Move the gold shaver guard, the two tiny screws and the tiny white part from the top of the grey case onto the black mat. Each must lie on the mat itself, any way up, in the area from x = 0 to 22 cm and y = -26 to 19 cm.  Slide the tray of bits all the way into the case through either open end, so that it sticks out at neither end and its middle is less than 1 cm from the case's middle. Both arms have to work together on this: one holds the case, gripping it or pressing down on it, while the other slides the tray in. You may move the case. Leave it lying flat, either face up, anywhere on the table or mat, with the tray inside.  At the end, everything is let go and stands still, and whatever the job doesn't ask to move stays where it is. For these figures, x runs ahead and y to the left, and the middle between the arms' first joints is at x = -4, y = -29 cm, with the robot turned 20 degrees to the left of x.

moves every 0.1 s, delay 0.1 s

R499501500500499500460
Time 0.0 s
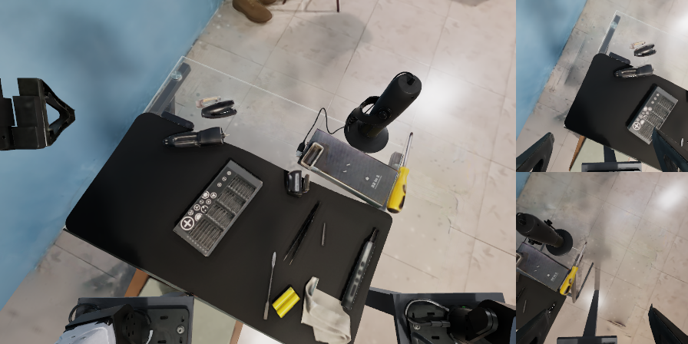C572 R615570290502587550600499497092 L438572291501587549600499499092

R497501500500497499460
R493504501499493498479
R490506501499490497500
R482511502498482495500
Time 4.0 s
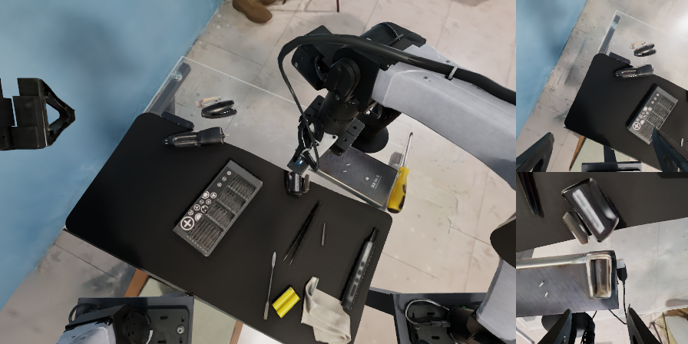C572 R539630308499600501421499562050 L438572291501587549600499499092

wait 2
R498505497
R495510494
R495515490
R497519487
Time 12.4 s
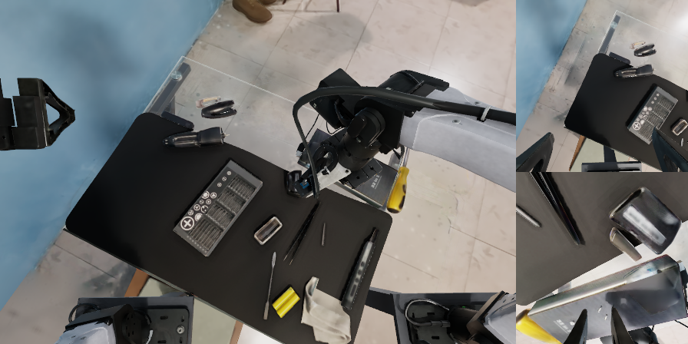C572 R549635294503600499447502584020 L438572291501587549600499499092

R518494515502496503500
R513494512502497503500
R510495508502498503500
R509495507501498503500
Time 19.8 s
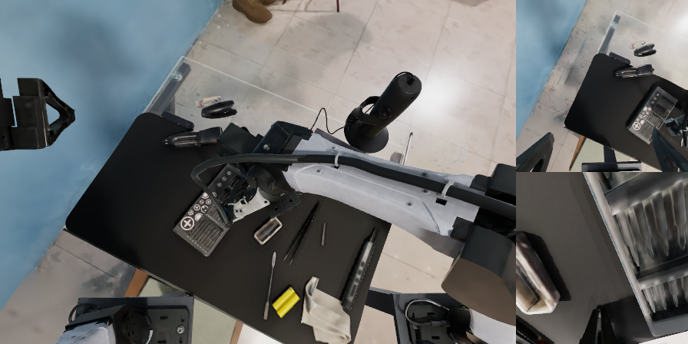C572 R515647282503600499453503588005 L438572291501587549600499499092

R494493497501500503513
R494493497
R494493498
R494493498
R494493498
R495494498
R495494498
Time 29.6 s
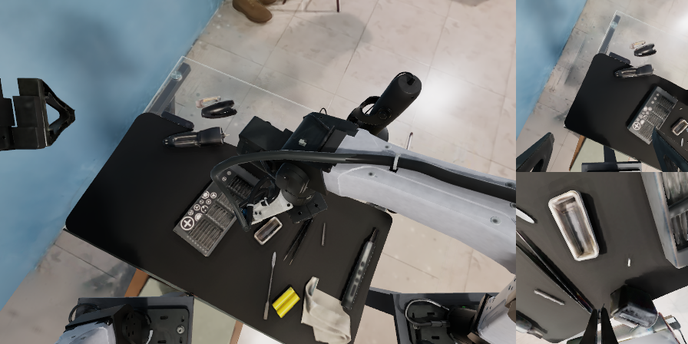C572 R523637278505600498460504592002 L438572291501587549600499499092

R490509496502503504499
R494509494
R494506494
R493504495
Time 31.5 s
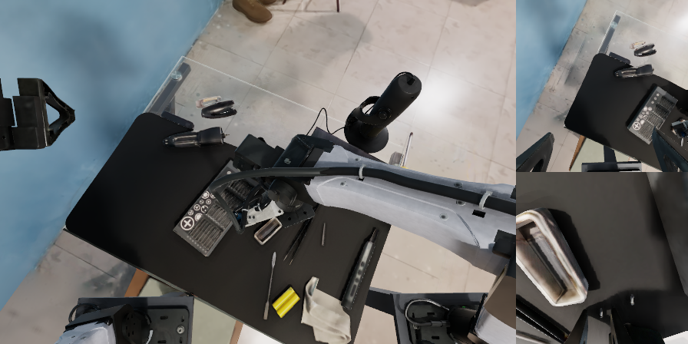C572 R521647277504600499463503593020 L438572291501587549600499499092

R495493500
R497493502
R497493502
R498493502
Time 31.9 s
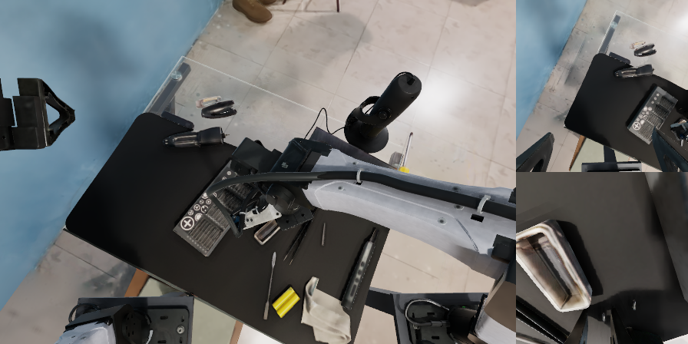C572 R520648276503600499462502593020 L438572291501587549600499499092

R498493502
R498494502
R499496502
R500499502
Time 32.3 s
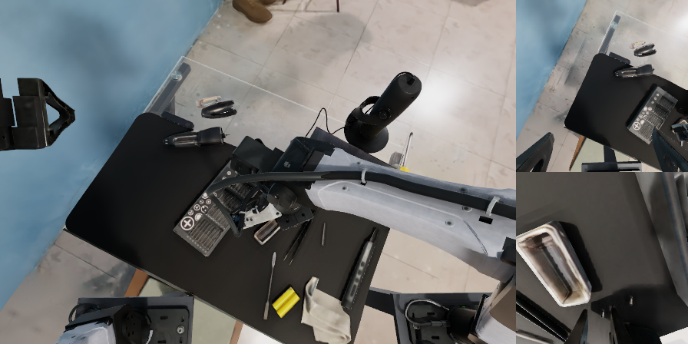C572 R520646276502600499462501593020 L438572291501587549600499499092

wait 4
R500492501
R499485501
R499469501
R499458502
R510456507
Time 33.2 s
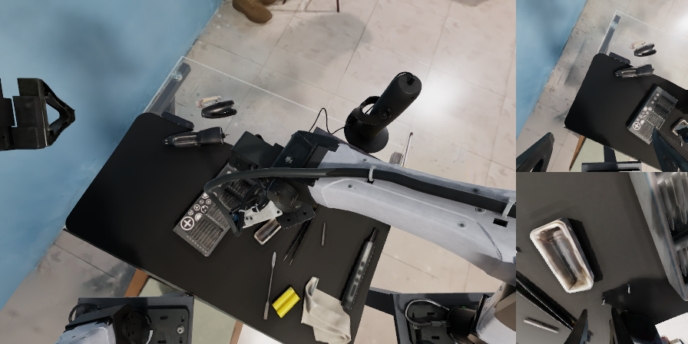C572 R520640276502600499462502593020 L438572291501587549600499499092

R521461511
R545477518
R561491524501500500500
R577504523
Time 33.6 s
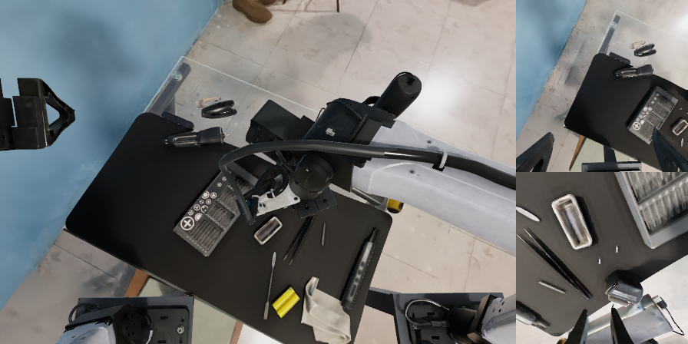C572 R528627281498600502464498593020 L438572291501587549600499499092

R580509521499496497500
R572514517498495496500
R564517514498494497500
R550521509498493497500
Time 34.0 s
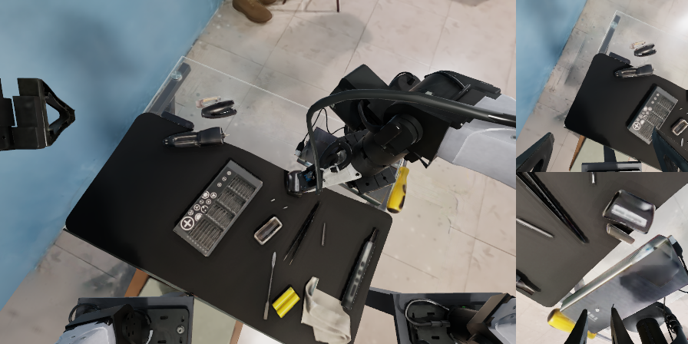C572 R552627290497600504468496595020 L438572291501587549600499499092

R541522504497493497500
R529519499496494497500
R522516497496495497500
R516514496497496497500
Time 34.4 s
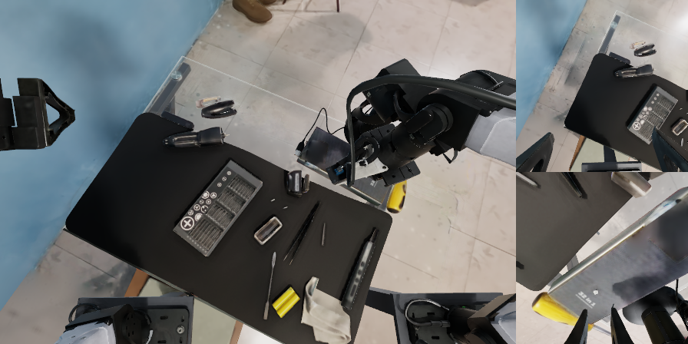C572 R563631294498600504465496593020 L438572291501587549600499499092

R513513495497497498500
R511511494497498498500
R509509493496499498500
R507508493497499498500
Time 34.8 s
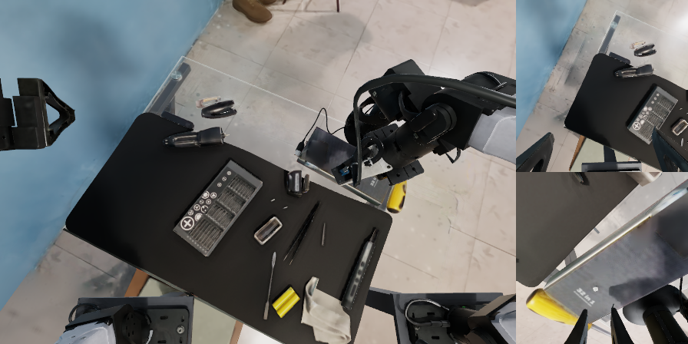C572 R565632295498600504463496593020 L438572291501587549600499499092

R506509493497499498500
R507509493496499498500
R507509493496500498500
R506507494497500498500
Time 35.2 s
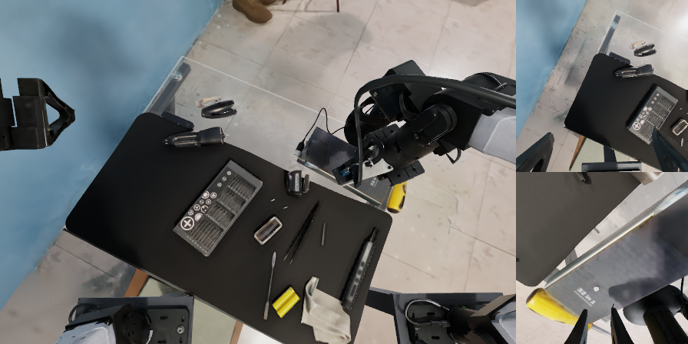C572 R566632295498600504462496593020 L438572291501587549600499499092

R504506495497500498500
R502504497
R501503499
R501503499
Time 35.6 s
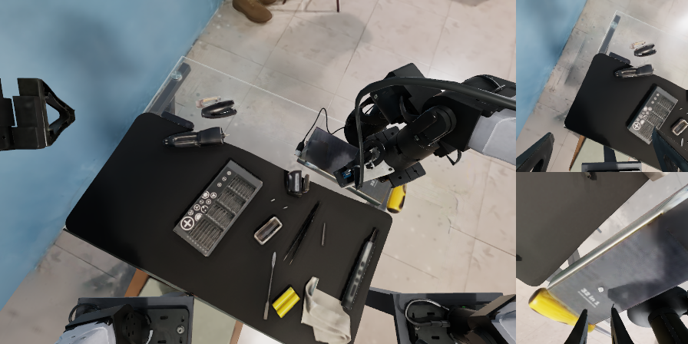C572 R566633294499600502462498593020 L438572291501587549600499499092

R501503499
R501503499
R501503499
R501503499
R501502500
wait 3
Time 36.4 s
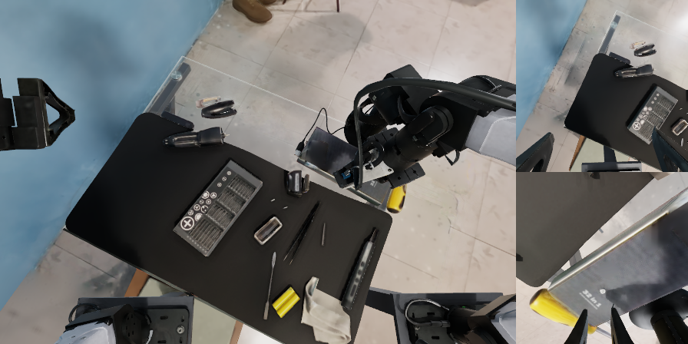C572 R567634293500600501462499593020 L438572291501587549600499499092

hold
R500505502
R500510503
R501514502
R502515501
R502514501
R501512501
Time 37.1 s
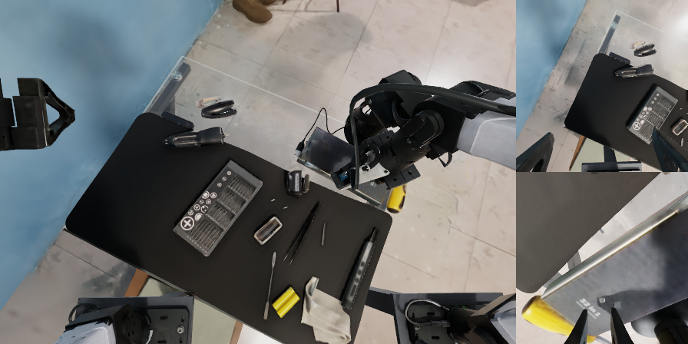C572 R567638294500600500463500593020 L438572291501587549600499499092

R501510500
R501509500
R501508500
R501507501
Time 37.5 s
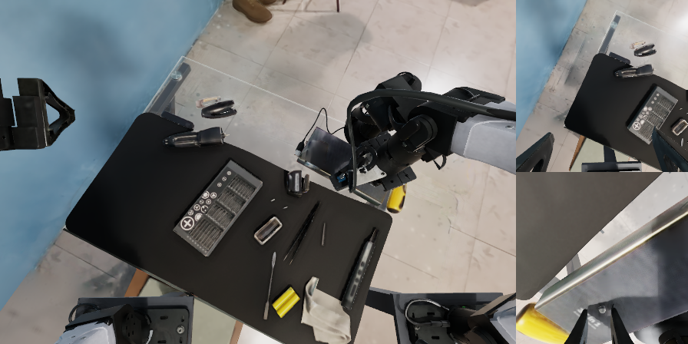C572 R567641294500600500463500593020 L438572291501587549600499499092

R501505500
R501504501
R500504501
R500504501
R501503501
R501504501
R501503500
R501503500
R501504500
R501503500
R501503500
R501503500
R501503500
R501503500500500500480
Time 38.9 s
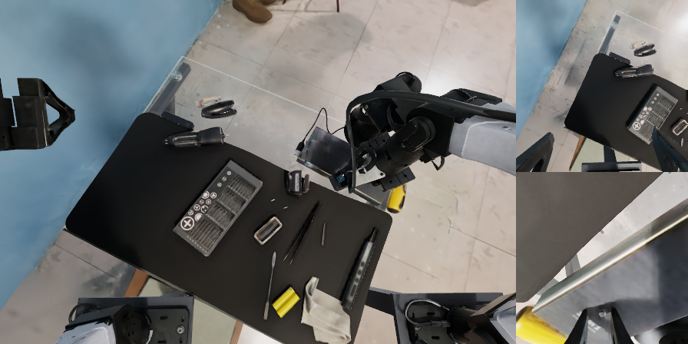C572 R567641294500600501462499593020 L438572291501587549600499499092

R501503499500500500480
R501503499500500500495
R501503499
R501503499
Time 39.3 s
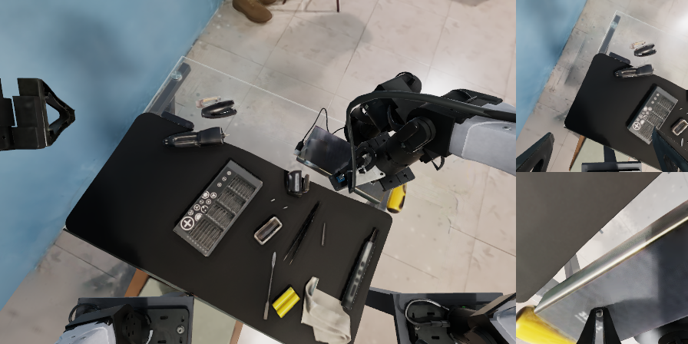C572 R567641294500600501462499593005 L438572291501587549600499499092

R501496499
R501488499500499499496
R496472497500497500496
R491456496501496500496
R466454495504491502496
R445458491507486504496
R428469478506484504496
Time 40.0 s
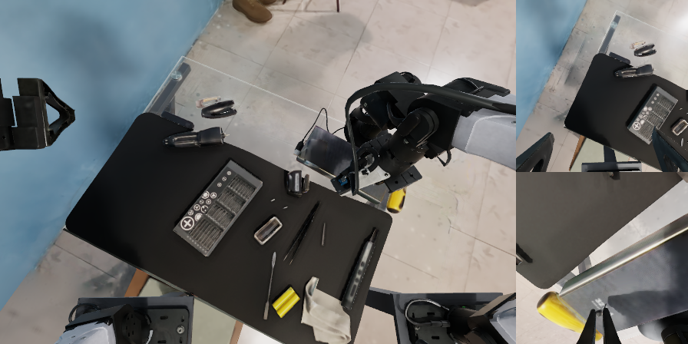C572 R564636290503600495457506590005 L438572291501587549600499499092

R425476471505485504496
R425482470504487504496
R427488469502488502496
R439498474501491502496
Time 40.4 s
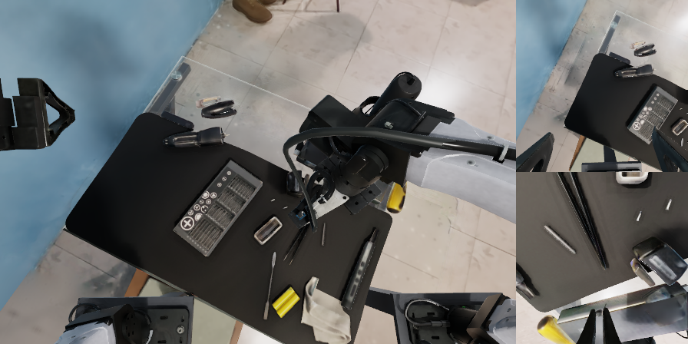C572 R541631280502600499439502579005 L438572291501587549600499499092

R449506479501493502496
R468513488501497502496
R478516495502499503496
R487513498501500503496
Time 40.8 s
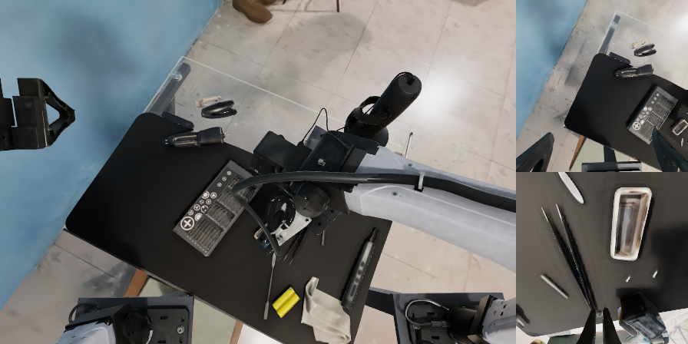C572 R528637274503600499432503573005 L438572291501587549600499499092

R495514495
R498513493
R498511493
R497507494
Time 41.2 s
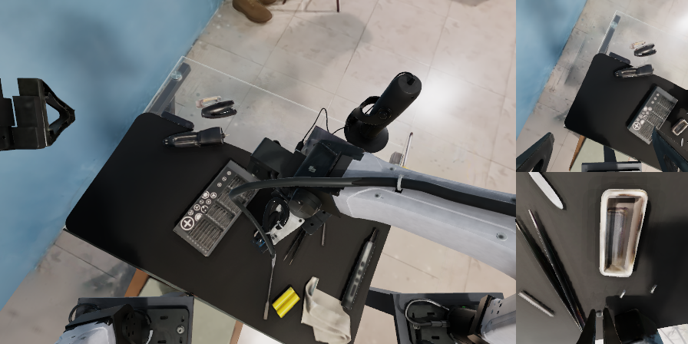C572 R527643274501600500432501573005 L438572291501587549600499499092

R496505495
R496504495
R496503494
R496500494500499501516
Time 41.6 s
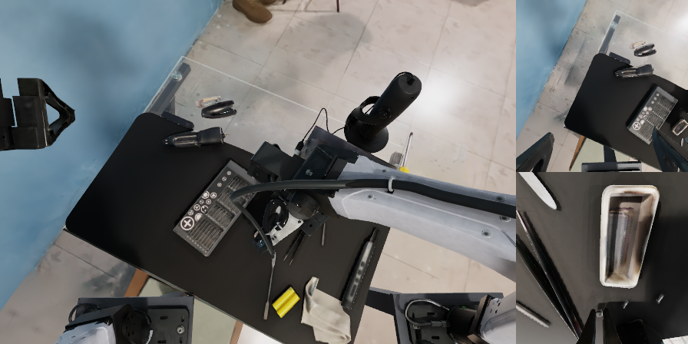C572 R527646274502600500432501573005 L438572291501587549600499499092

R496498494500499501516
R496497495500499500511
R495495495
R495495495
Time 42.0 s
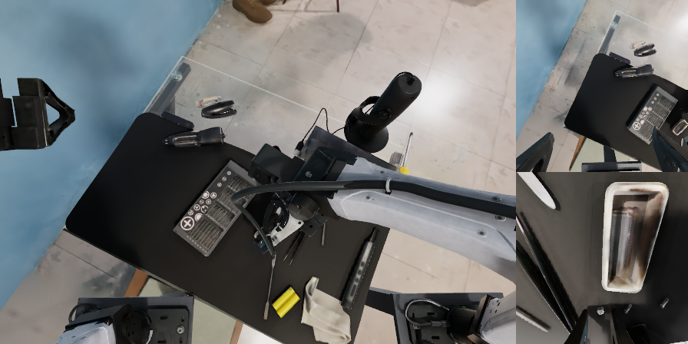C572 R527647274502600500432501573020 L438572291501587549600499499092

R495495497
R495495499
R497496500
R496496501
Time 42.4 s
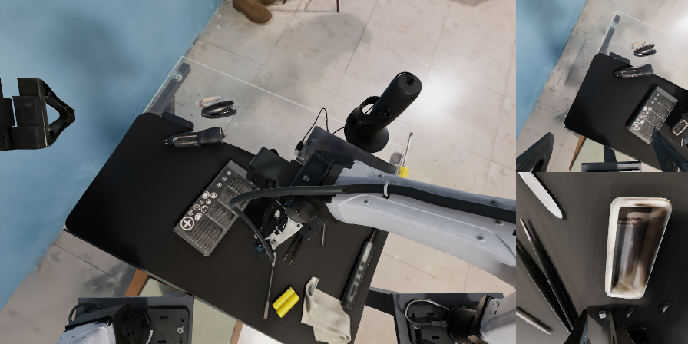C572 R526647272502600500431502572020 L438572291501587549600499499092

R496496502
R496496502
R498497502
hold
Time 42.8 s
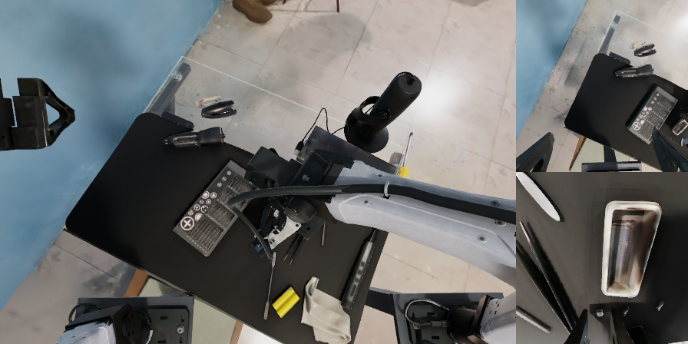C572 R525646273501600500431501572020 L438572291501587549600499499092

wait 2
R500491500499500502500
R499484500
R496467501498499505500
R493452503497499508500
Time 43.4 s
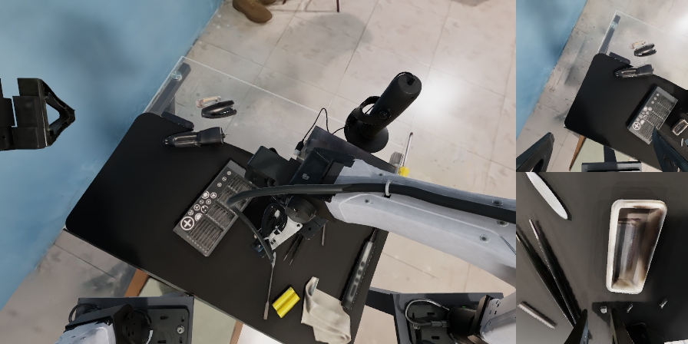C572 R526645272504600498431504572020 L438572291501587549600499499092

R479452507493496516500
R467458510489494523500
R455475513482491529540
R446489512476488531540
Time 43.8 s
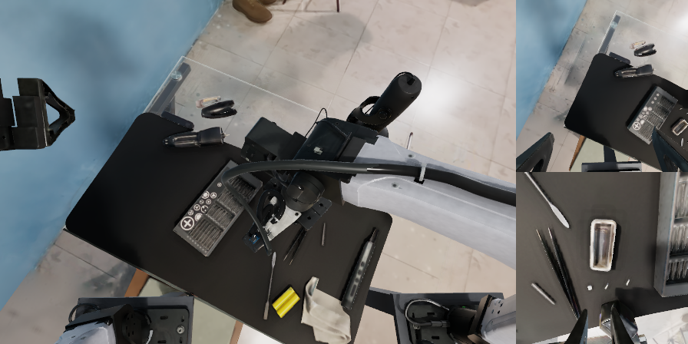C572 R519631275489599493429498570030 L438572291501587549600499499092

R445502508474487530540
R450507503473486529533
R462502499478489525521
R470498499483491523506
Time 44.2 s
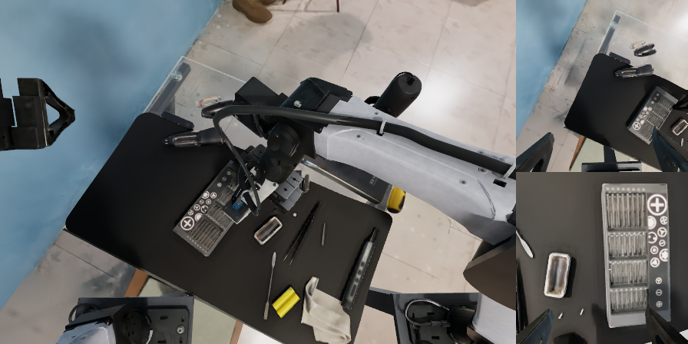C572 R503631280466589469423492564089 L438572291501587549600499499092

R477499500487494517500
R480503502490496512500
R485508503492497509500
R489510503493498507500
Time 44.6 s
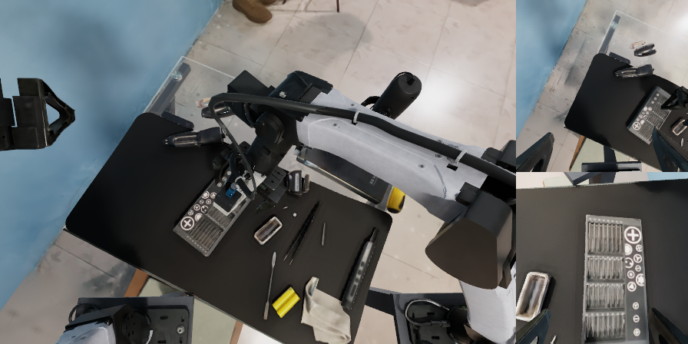C572 R495631280456579458421487560091 L438572291501587549600499499092

R491509503494499506500
R493508503495499505500
R495507503495499504500
R496507503496499504500
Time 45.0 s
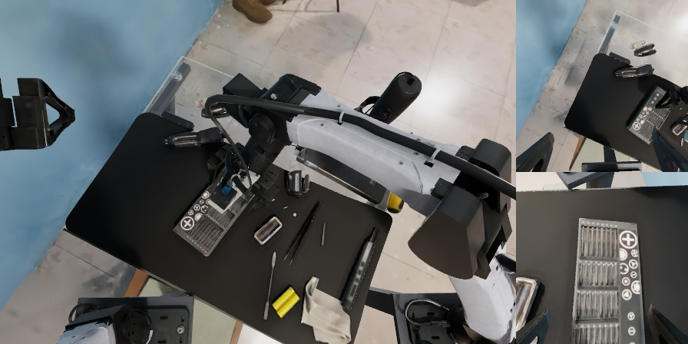C572 R492634280454576455420486559091 L438572291501587549600499499092

R498506503496500503500
R499505502496500503500
R499504502497500503500
R500503502497500503500
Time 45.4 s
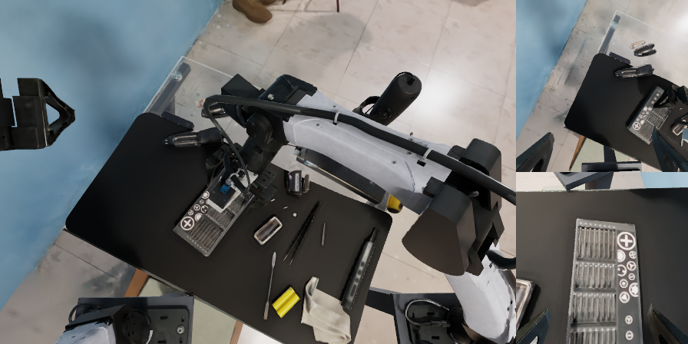C572 R491634280453575454420486559091 L438572291501587549600499499092

R501504502497500502500
R501504502497500502500
R501504503
R501503503
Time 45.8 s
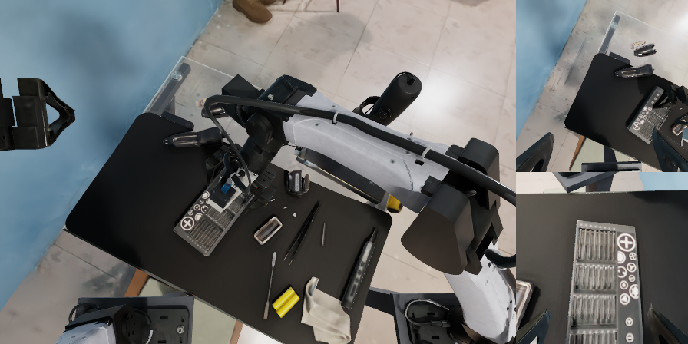C572 R491635280452574452420486559091 L438572291501587549600499499092

hold
hold
hold
hold
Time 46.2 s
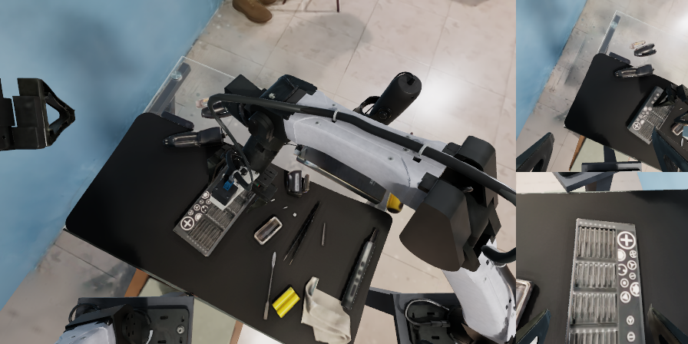C572 R491635281452573451420486559091 L438572291501587549600499499092

R499505501
R497510502
R497514503
R497516502
R498513502
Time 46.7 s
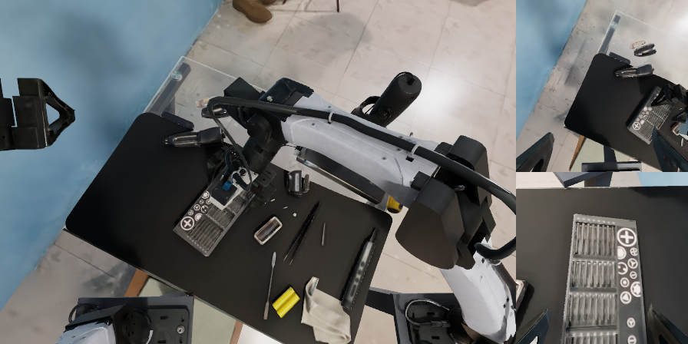C572 R491638281452573451420486559091 L438572291501587549600499499092

R499510501
R500509500
R501509499
R503509497
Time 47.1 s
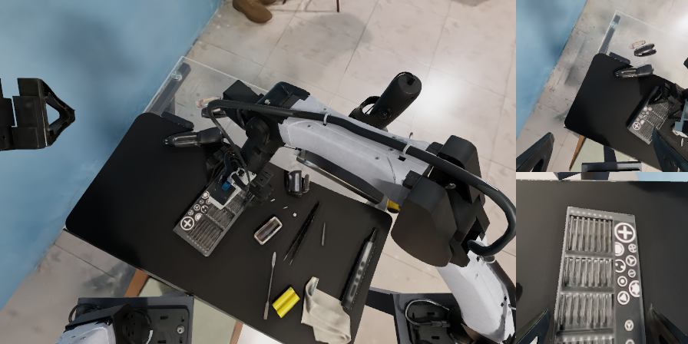C572 R490640282450573452421484559091 L438572291501587549600499499092

R503509496
R502509497
R501509498
R499508500
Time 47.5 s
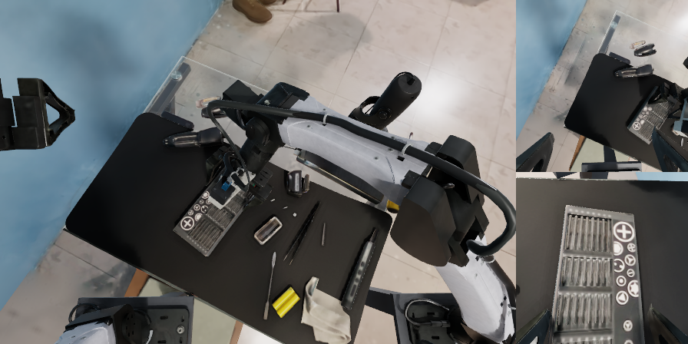C572 R489641283450573452421484559091 L438572291501587549600499499092

R497505502
R496501502
R495500502
R497502501499500498500
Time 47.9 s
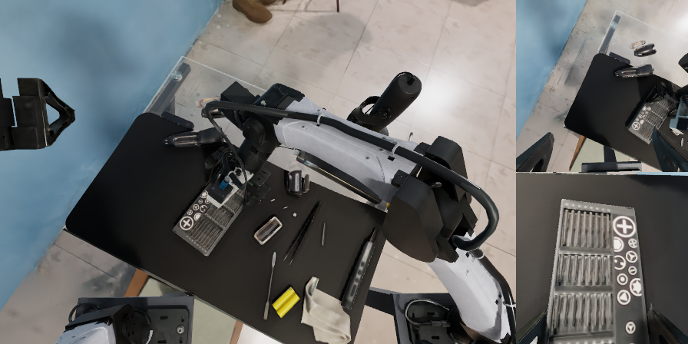C572 R488643284451573452421485559091 L438572291501587549600499499092

R498504500498500497500
R499506499498500496500
R500506498498500496500
R500506498497500495500
